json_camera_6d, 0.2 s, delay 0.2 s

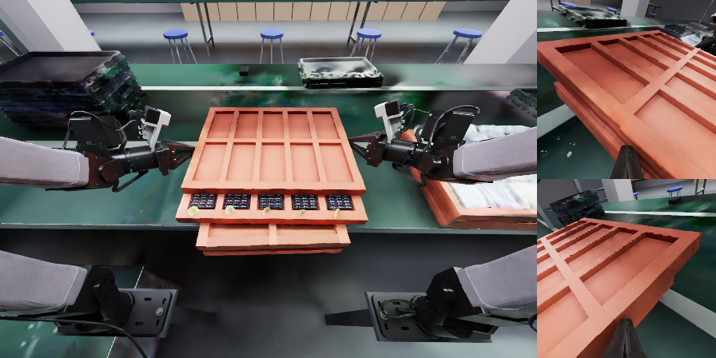R 229 -103 514, -75 -32 57, 66 -42 63, 0. L -205 -77 500, 79 -26 55, 60 45 -66, 0. Camera 463, -1 -61 -79
{"right": {"position": [0.229, -0.103, 0.514], "rotation": [-0.040, -0.849, -0.527, 0.657, -0.420, 0.626], "gripper": 0.000}, "left": {"position": [-0.205, -0.077, 0.500], "rotation": [0.076, -0.857, -0.509, 0.603, 0.446, -0.662], "gripper": 0.000}}

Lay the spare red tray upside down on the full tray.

{"right": {"position": [0.231, -0.089, 0.515], "rotation": [-0.022, -0.850, -0.526, 0.617, -0.426, 0.662], "gripper": 0.000}, "left": {"position": [-0.212, -0.064, 0.501], "rotation": [0.058, -0.853, -0.519, 0.590, 0.449, -0.671], "gripper": 0.000}}
